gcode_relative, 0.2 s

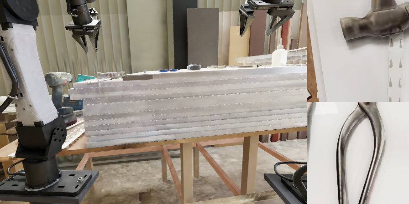R 280 -258 352, 61 9 -79, 14 -99 -1, 82. L 295 303 339, 50 6 -86, 5 -100 -3, 29. Camera -305 11 253, 97 12 -20, 11 -99 -5

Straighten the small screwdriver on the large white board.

T1 G91 G1 X0.0 Y0.0 Z0.0 A0.0 B0.0 C0.0 S82.2
T2 G91 G1 X-5.5 Y8.6 Z1.7 A-0.4 B-1.2 C-0.3 S30.3
